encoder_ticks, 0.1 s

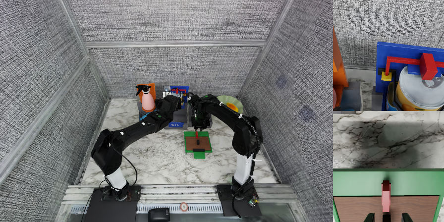R joints 28 111 98 -78 1 29, 323 -132 134, 0 -1 -100, -2 -100 1, 25. L joints -42 96 76 1 -38 -18, 435 48 291, 96 -5 -27, -2 -100 10, 93. Camera -156 56 856, 66 1 -75, -1 -100 -2
2366,3313,3168,1161,2055,2378,25,1568,3145,2913,2059,1617,1840,93

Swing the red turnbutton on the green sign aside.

2365,3317,3158,1173,2052,2379,25,1567,3144,2914,2061,1615,1841,93
